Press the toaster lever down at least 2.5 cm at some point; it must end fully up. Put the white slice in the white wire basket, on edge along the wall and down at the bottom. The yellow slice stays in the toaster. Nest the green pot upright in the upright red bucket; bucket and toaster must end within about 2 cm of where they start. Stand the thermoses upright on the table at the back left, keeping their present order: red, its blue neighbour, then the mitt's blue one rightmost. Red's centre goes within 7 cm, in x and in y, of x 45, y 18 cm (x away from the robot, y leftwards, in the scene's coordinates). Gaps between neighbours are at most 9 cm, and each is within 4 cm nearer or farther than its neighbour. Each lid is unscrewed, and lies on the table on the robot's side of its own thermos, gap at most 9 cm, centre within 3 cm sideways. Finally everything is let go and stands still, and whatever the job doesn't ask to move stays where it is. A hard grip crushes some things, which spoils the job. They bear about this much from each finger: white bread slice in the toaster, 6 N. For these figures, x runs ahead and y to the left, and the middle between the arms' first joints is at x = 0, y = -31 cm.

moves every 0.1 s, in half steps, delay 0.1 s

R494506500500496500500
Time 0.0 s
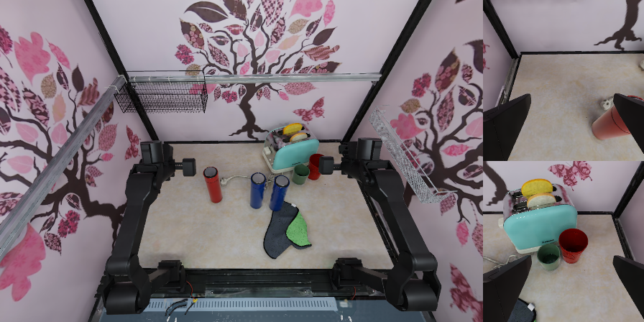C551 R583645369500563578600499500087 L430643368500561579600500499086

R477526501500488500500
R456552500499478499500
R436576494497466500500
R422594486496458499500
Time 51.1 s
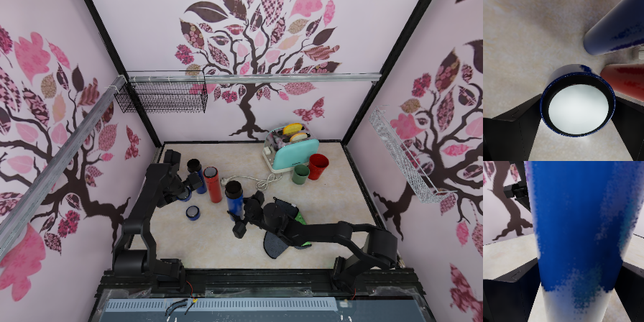C551 R482677338417520551553500585058 L428685353500598520586490550058

L403630460465482497490
L430598458474486495490
L463558470484492496490
L486524486494496497490
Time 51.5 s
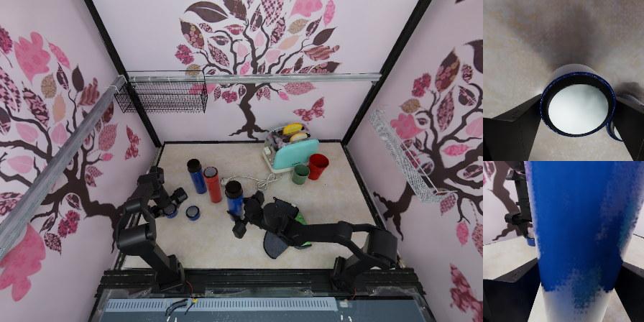C551 R482677338417520551553500585058 L410709345501600498580501560058

L497504497
hold
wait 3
L500506506
L497510511
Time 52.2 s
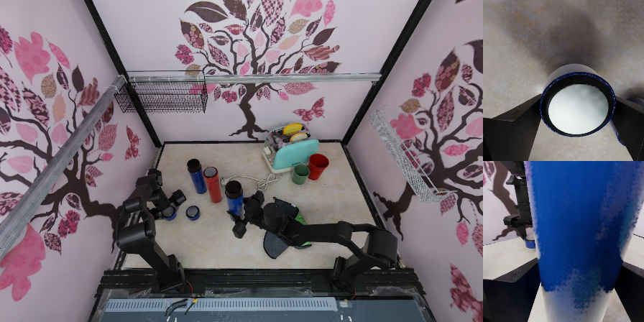C551 R482676338417520551553500585058 L409711344501600497579501561058

L496512513
L495512514
L497516511
L497518509
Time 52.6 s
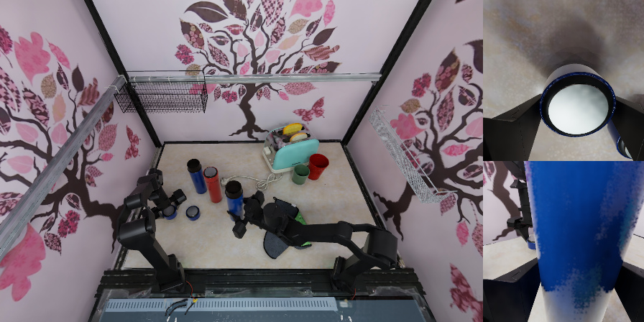C551 R482676338417520551553500585058 L408713347501600497579501561058

L499518504
L499518501
L500512500500500500520
L500506500500500500520
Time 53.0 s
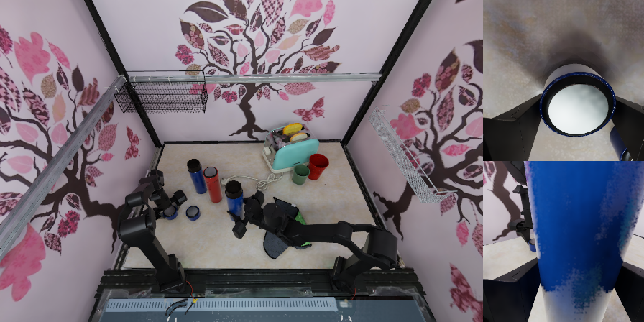C551 R482676338417520551553500585058 L408716347501600497579501561060

L500502500500500500515
hold
hold
hold
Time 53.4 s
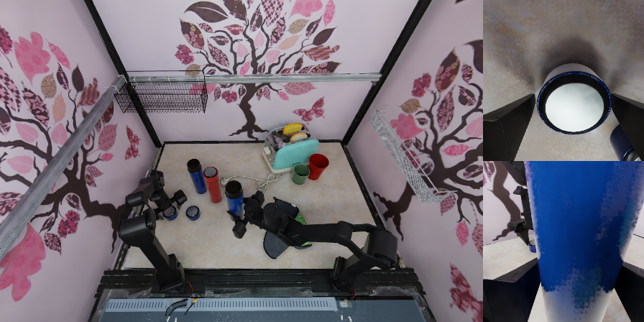C551 R482676338417520551553500585058 L408717348501600497579501561077

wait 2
L508454494
L518410490
L528396488506512500500
L535410484513524498500
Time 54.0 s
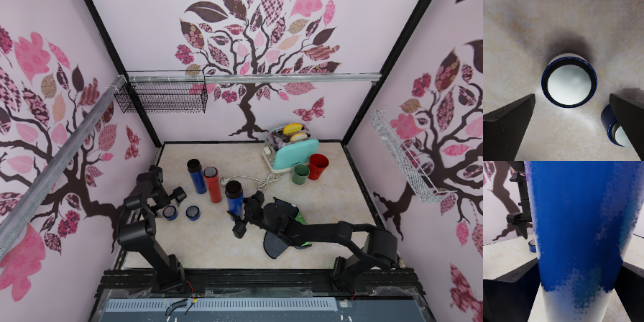C551 R482676338417520551553500585058 L410706346501600497580501561077

L538422486518534498500
L539424485520536497500
L542430482520536497500
L546430483521536498500
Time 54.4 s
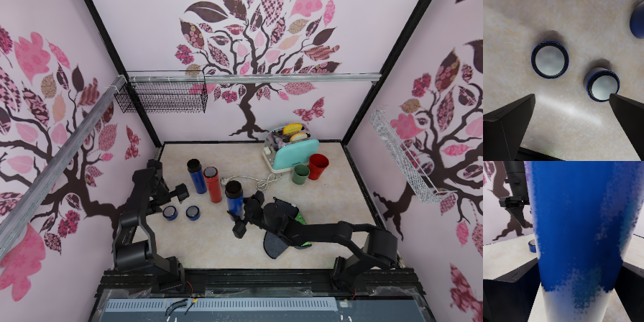C551 R482676338417520551553500585058 L419688343505599510592491538077

L549430483521536498500
L550432482521536498500
L552434480518536498500
L553436482518536498500
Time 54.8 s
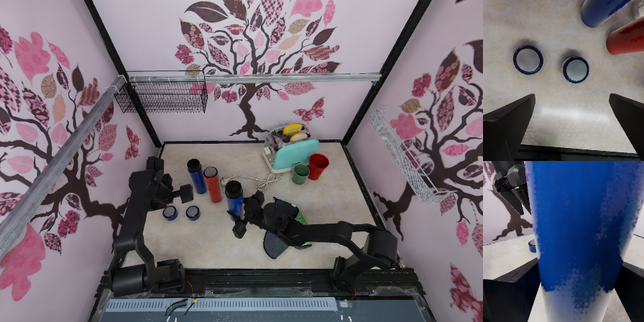C551 R482676338417520551553500585058 L428676340510597521598487516077

L556436485520536497500
L558436483520536497500
L560438483521536498505
L559440484521536498505
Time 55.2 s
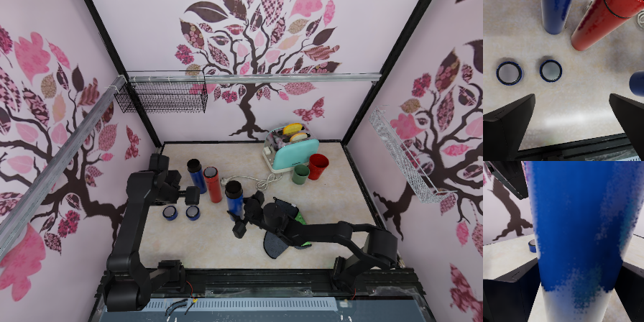C551 R482676338417520551553500585058 L439664337518594530598484489078

L562442487520536497500
L563442486520536497500
L566444486520536497500
L566446489520536500500
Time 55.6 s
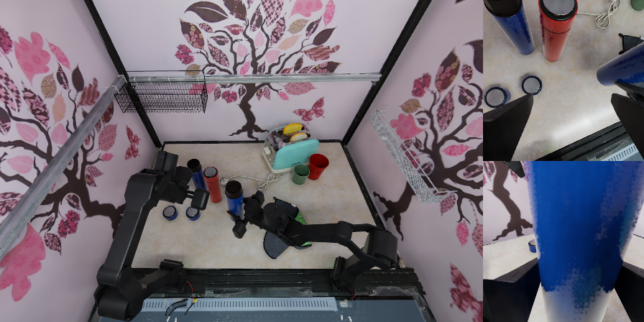C551 R482676338417520551553500585058 L453651334530588538591486460081

L569448491521536498500
L571450493520536497500
L552464497514526497500
L535478501508516500500
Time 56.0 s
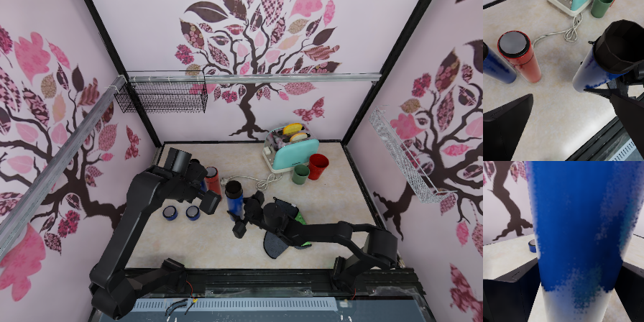C551 R482676338417520551553500585058 L465643333540583540580491440081

L526486502506512500500
L524486501506512500500
L520488502506510500500
L521488501507510498500
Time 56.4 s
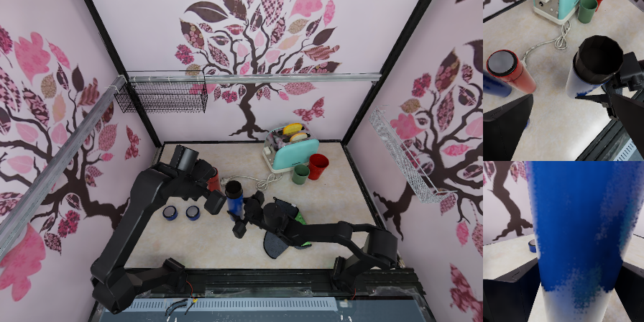C551 R482676338417520551553500585058 L471639333544581539573493432081

L516490501506508500500
L514492500506508500500
L514492502504506498500
L514494502503506500500
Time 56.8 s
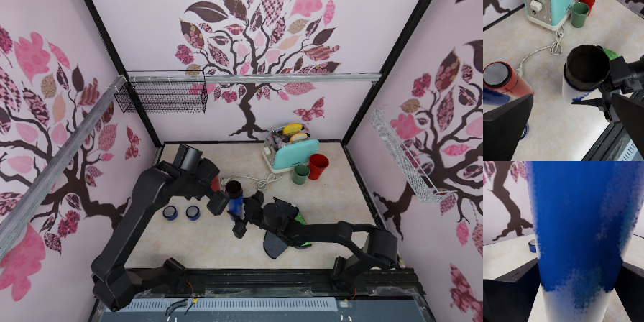C551 R482676338417520551553500585058 L475638333547579540569495428081

L514494502503506500500
L511494503503506500500
L510494501
L510494501503504500500
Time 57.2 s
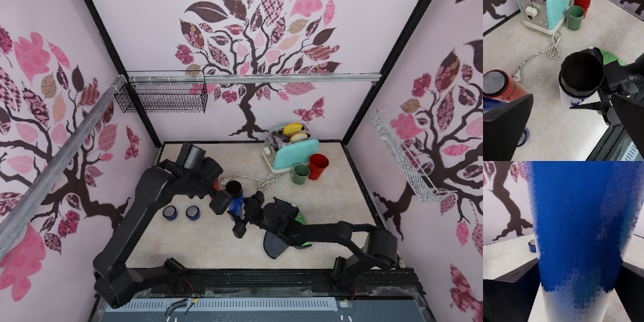C551 R482676338417520551553500585058 L477637333548578539567496426081

L509496503
L507494501504504498500
L509494503504504498500
L510498501503504500500
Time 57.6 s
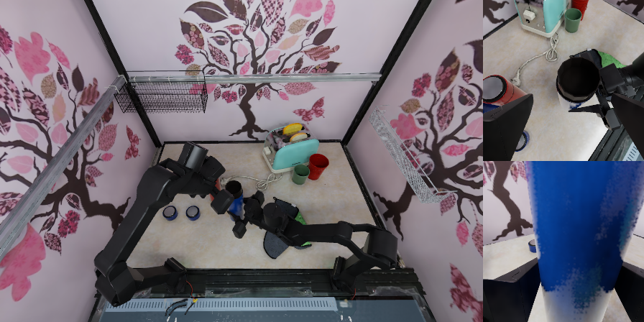C551 R482676338417520551553500585058 L478636334549578539565497424081

L510494501503504500500
L509494503503504500500
L509496503503504500500
L507496501503504500500
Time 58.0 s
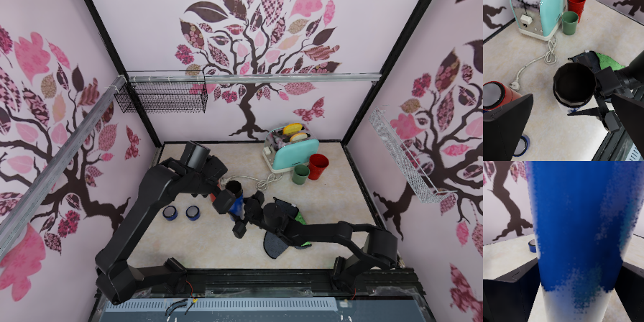C551 R482676338417520551553500585058 L480636334551577539563498422081

L507496501
L504496501
hold
hold
